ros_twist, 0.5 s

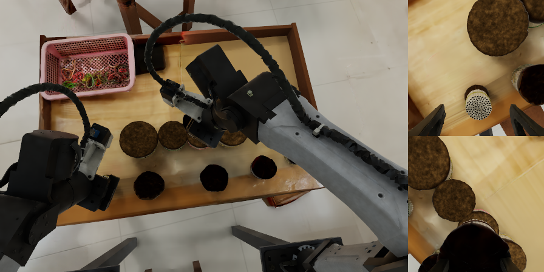R 330 -35 108, 19 25 -95, 83 -56 1, 42. L 239 187 92, 32 -15 -94, -47 -88 -2, 78. Camera 159 21 636, 26 -12 -96, -10 -99 10

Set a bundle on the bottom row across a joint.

right_twist: {linear: {x: -0.001, y: 0.015, z: -0.043}, angular: {x: -0.01, y: 0.01, z: 0.10}}
right_gripper: {position: 0.026}
left_twist: {linear: {x: -0.009, y: 0.006, z: -0.014}, angular: {x: -0.01, y: 0.01, z: 0.00}}
left_gripper: {position: 0.078}
